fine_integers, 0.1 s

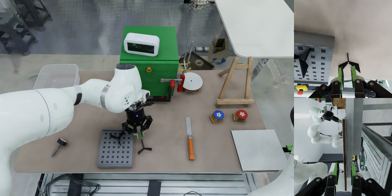R 296 -645 2, -2 100 1, -1 1 -100, 28. L 334 43 68, -34 -11 -93, 31 -95 0, 20. Camera 1 -1 867, 56 1 -83, 1 -100 -1
29564,-64522,187,-15644,-133,224,2778,33424,4289,6763,29982,4687,-5509,1962

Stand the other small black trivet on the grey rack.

29559,-64529,203,-15632,-131,222,2794,33517,3740,6310,30115,4393,-5409,1979
